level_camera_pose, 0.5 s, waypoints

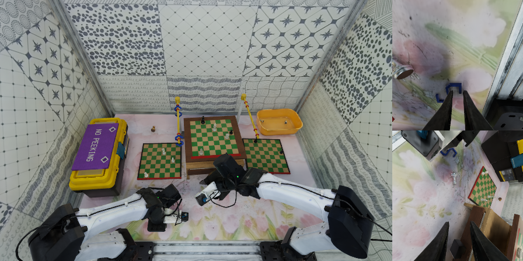R 42 750 314, -60 78 20, -48 -55 68, 35. L -137 852 206, 1 100 1, -1 1 -100, 17. Camera 879, 1 78 63, 100 -1 0
R511688329440578520452445568035 L466713301501600501499501400017

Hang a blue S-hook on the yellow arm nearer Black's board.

R511688329440577520452445568036 L465716300500600500499500400017
